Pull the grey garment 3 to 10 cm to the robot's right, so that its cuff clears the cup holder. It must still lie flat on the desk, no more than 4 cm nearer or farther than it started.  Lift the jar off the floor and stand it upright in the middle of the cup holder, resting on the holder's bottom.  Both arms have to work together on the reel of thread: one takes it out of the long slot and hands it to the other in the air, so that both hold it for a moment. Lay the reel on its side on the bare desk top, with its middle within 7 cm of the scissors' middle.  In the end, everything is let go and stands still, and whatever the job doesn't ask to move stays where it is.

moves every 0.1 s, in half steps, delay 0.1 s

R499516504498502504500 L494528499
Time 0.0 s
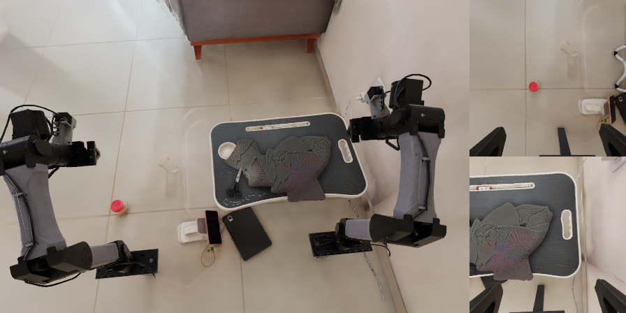C562 R598675365498589546600498508092 L384676344494589546599502510092

R499530506493506505500 L488554498500496500500
R497546510491508509491 L482574498
R496550516491512511491 L478568501508494503500
R495552520491512511490 L473560507515494506500
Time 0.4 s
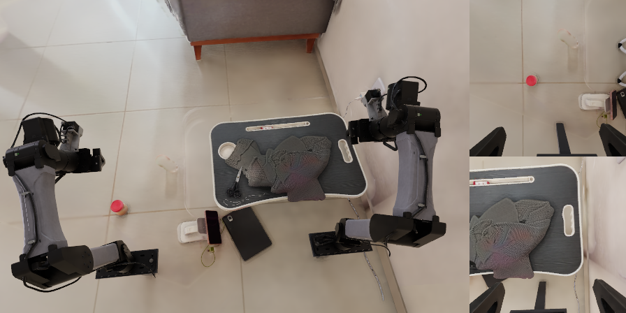C562 R598680364497591542600500507086 L383688343495592540599500512092

R495552522492514513495 L474558511517494506500
R493552521492514513493 L472558513515496506495
R491552521492514513495 L472558517515496506495
R491552521492514515492 L472558517515496506495
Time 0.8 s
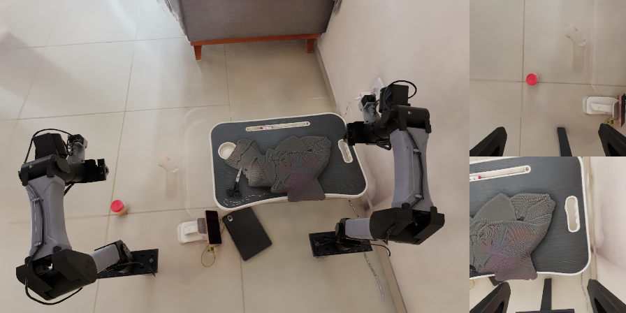C562 R598688366496593536600503502077 L381700341493591540599500515091

R491554521492514515495 L474560515515496506500
R492554519492514515493 L474558515515496506500
R492552519492514515495 L474558517515496506500
R492552519492514515492 L472558517515496506500
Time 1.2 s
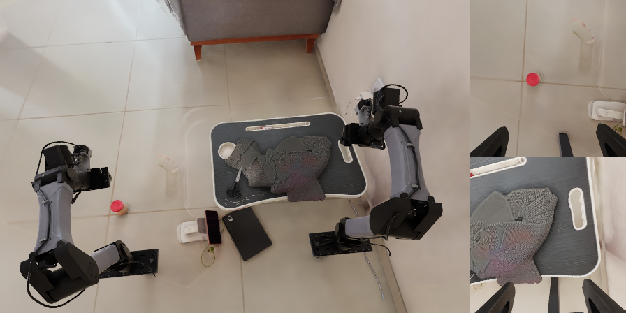C562 R597698368494595530600508495067 L377716340492591540598501519086

R492554519492514515495 L471560519516496504500
R492554517490514515493 L471562519516498504495
R492556517490516517495 L473566519514498504495
R494554517490516517492 L475570519514498504500
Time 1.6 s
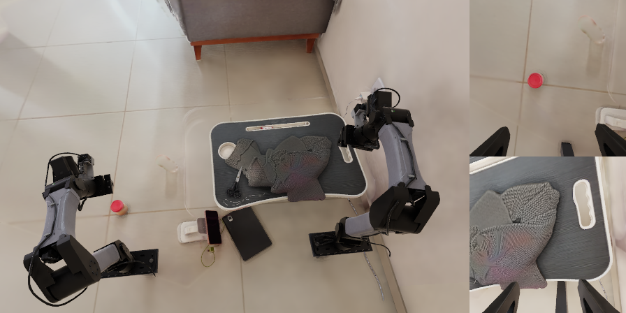C562 R596706370491596525599512489058 L374729339489591541597502523083

R494556515490516517495 L475570521514498502500
R494556515490516515500 L473570521514498502500
R492556513488516515500 L473568523514498504500
R492556513488516517500 L473568523514498504500
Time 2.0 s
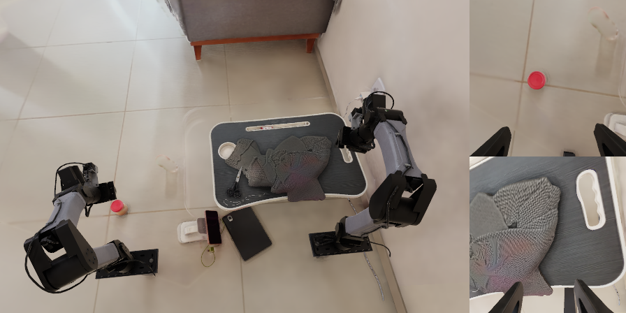C562 R596713372488597521597516483052 L371741338488591540596501526082

R493556511488516517500 L473568525516498504500
R493558509488516517500 L471568524516498504500
R491558509488514517500 L471568524516498504500
R491558511486514516500 L471566524516498504500
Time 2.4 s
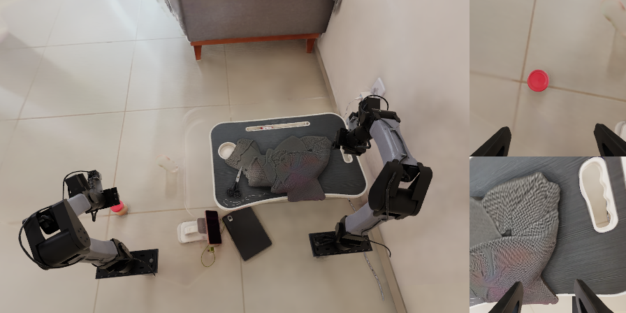C562 R596722374484597516595520476052 L369756337487591539596501529082

R491558509486516516500 L471566524516498504500
R491556507486516514500 L471566524515498506500
R491552505488516515500 L471566524517500506500
R494536501490512513500 L477538525517500506500
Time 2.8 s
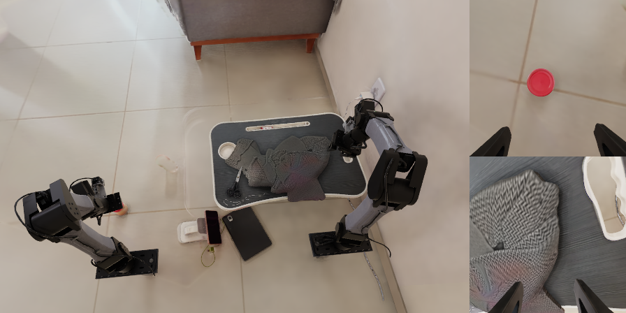C562 R595731377480597511592523469052 L365771337486591539594501533082

R494522497493508511500 L477532525515500506500
R495510493495506507500 L477528525515500506500
R493508491495504507500 L482538518512500502500
R493508491495504507500 L484526516510500501500
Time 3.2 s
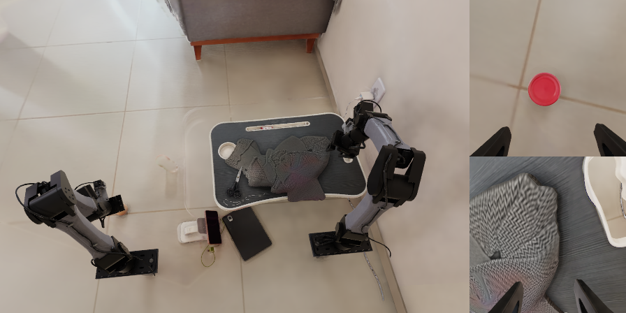C562 R595734378478597511591524466052 L363780337483590541594502534082

R493508489493504507500 L483516524512502504500
R495508489493504505500 L480512528514502504500
R497506492496502503500 L483516524512502502500
R497504494 L486514518510502501500
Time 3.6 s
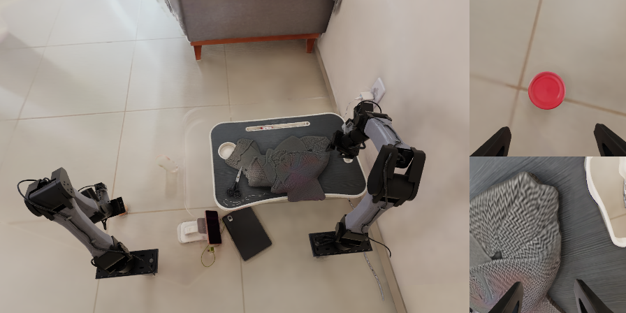C562 R594735378476597510590526465052 L362784337482589541593502536082

R499502496 L487512521510502501500
L487512521508502501500
L488514519508502501500
L488512517508502501500
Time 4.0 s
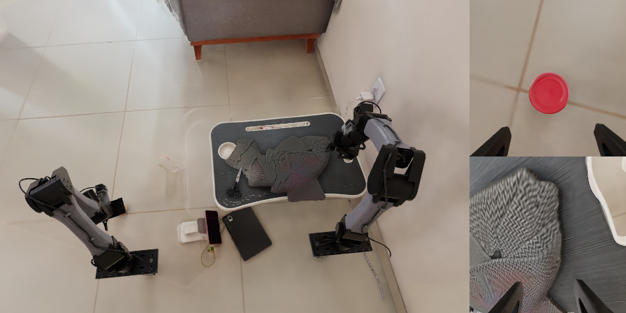C562 R594735377475596510590527464052 L361787337482589542593502536082

L490506515508502499500
L492502515506504499500
L494498517506504499500
L496498516506504499500
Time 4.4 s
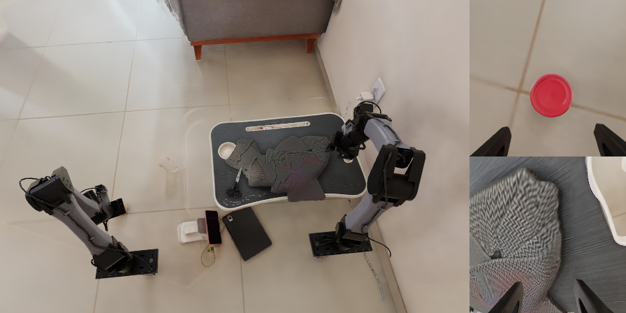C562 R594735377475596510590527464052 L360788337481589543593502537082

L498500512506504499500
L498500512504504499500
L497500510
L497500508
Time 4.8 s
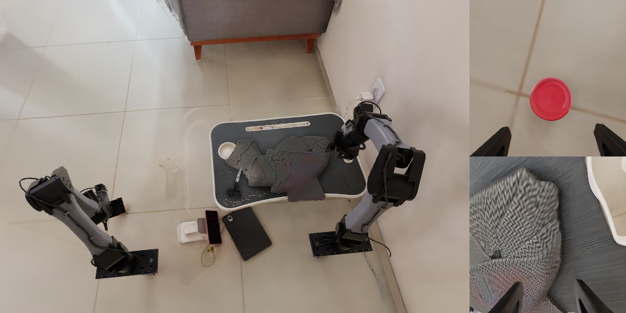C562 R594735377475596510590527464052 L360788339482588544593501536082

hold
L502502498
L502502498
hold
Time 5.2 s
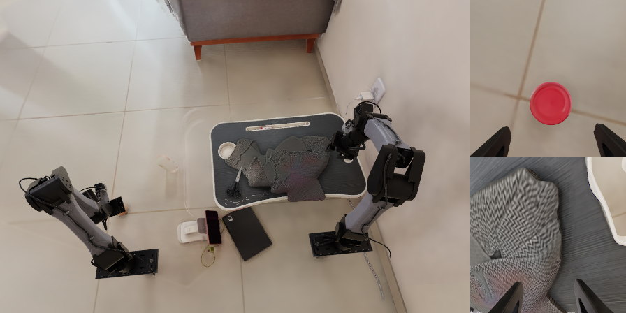C562 R594735377475596510590527464052 L360788339482587545594501535082

hold
R502518498 L498520504
R502534496 L495538511
R502550498 L492552517
R503554504502502500500 L489548523
R504546513 L489540525505498505500
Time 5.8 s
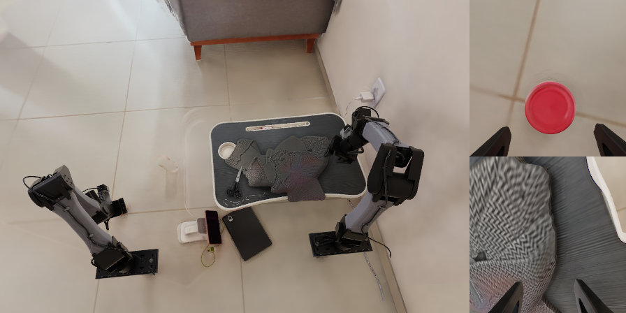C562 R594741374475597506589526463052 L360795340484589543594500535082

R506536517506500499500 L489536525505498505500
R504528519508500499500 L491536521505498505500
R504528517508500499500 L492536519
R504520517508500499500 L494532515
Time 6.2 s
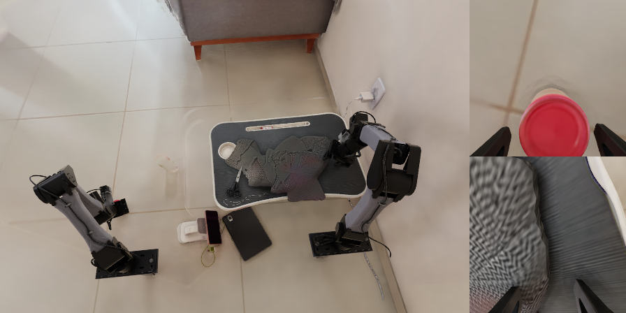C562 R594747374474596506589526462052 L358803342484588544594500535082

R502516514506500499500 L496530514
R502514514504498497500 L498516512
R504514515504498497500 L499506510
R504514515504498497495 L501498508502498502495
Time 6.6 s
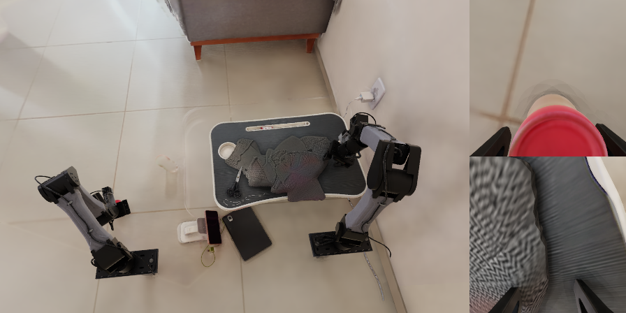C562 R594747374474596507588527462052 L357808343484588545594500535082

R504512515504498497495 L501496508502498502495
R504512515505498495490 L501498506500498502490
R506512515505498495490 L501498506500498502490
R508514513505498493490 L501498504500498502490
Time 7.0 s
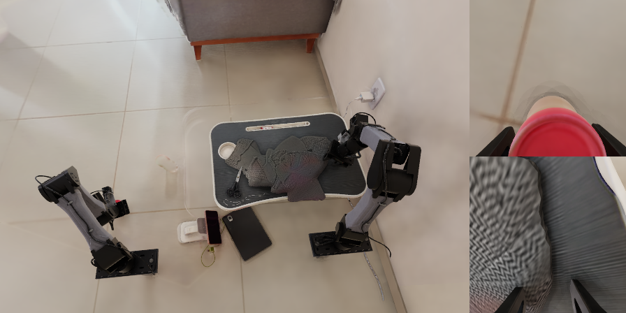C562 R593747375471595507588529462042 L358808344484588545594500534072

R511514511503498490490 L498498502500496502490
R513512510504498488490 L494498499500496502490
R517512508502500488490 L496498499500498502490
R517512506502500488490 L498498498500498502490
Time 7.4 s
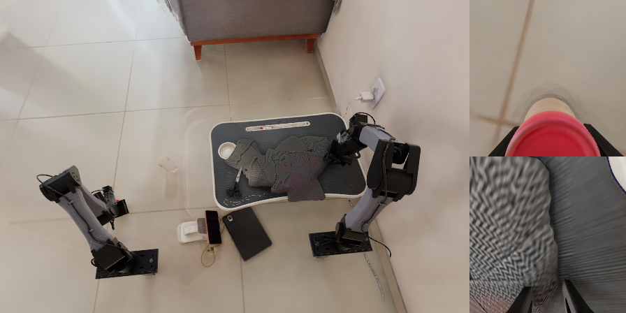C562 R592747375470595508587531463028 L358808344483588545594500535059

R517512508502500488490 L498500498500500500490
R515512510504498488490 L500498500500500500495
R513512510503498490490 L500500500500500500495
R513514510503498490490 L500500498500500500495
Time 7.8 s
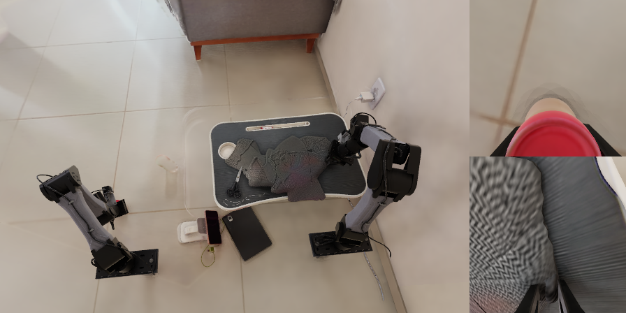C562 R594747375471595508588530462017 L358808344482588545593501536057

R507510509503498492493 L500500500500500500505
R503504506503498494494
R503502506503498494494
R503502506502498496495
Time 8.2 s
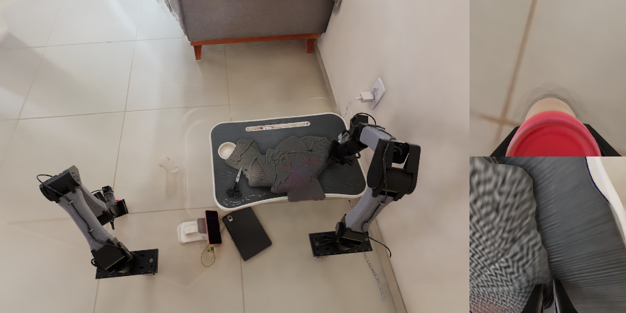C562 R594748375473596508588528462011 L358808344482588545593501536057

R503502506502500496505
R513496508 L502474500
R523492507 L502448500
R531490508 L509420505
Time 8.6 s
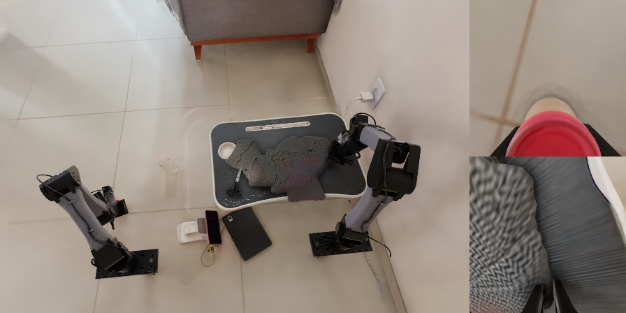C562 R594748375473596508588528463011 L358807344482588545593501536057

R537488507502498496500 L517404512502504500500
R543486508 L523410513
R555486509501500494500 L539422511496506498500
R562486508499500492500 L554432505493508495500
